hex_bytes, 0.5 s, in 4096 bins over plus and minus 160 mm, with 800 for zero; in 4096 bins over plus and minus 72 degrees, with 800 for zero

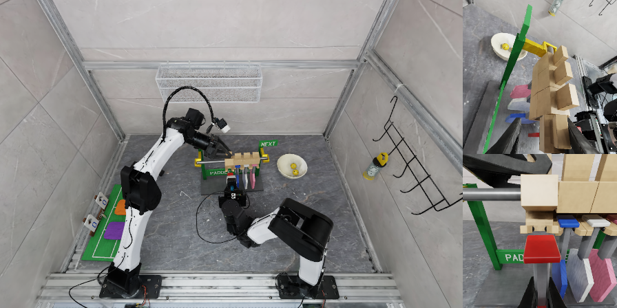R -4 750 467, -7 11 99, 100 -1 8, 12. L -16 660 554, 89 43 -15, 7 -46 -88, 44. Camera 890, 0 77 64, 100 0 0

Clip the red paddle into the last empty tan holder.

800800800800800800FFF8057EF7EA8007FF804889
